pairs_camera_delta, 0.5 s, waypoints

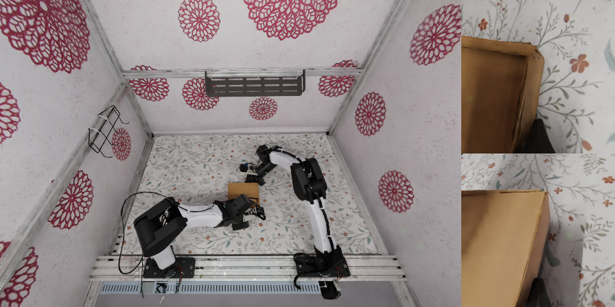R 77 160 976, -68 66 31, -24 -61 76, 0. L 68 299 883, 43 34 84, 16 88 -44, 0. Camera 891, -2 -63 -78

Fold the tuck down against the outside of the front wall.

R: position x=-4 y=-10 z=-9 rotation rx=+1.4 ry=-1.2 rz=+1.6 grip=+1 | L: position x=+3 y=-2 z=-1 rotation rx=+0.1 ry=+0.7 rz=-0.6
